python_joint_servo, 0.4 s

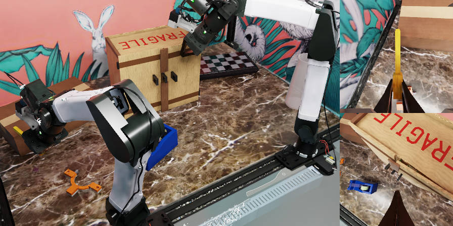R joints 36 94 97 -56 3 4, 352 -65 256, 51 31 -80, 52 -86 0, 0. L joints 19 77 50 -27 -6 0, 324 428 116, 51 28 -81, 37 -92 -8, 17. Camera -474 480 797, 67 -40 -62, -51 -86 0
right.servo_j([0.632, 1.643, 1.689, -0.974, 0.049, 0.065])
right.gripper.move(0.000)
left.servo_j([0.334, 1.348, 0.880, -0.473, -0.100, -0.002])
left.gripper.move(0.017)

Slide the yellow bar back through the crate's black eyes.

left.servo_j([0.325, 1.221, 0.792, -0.338, -0.017, 0.286])
left.gripper.move(0.003)
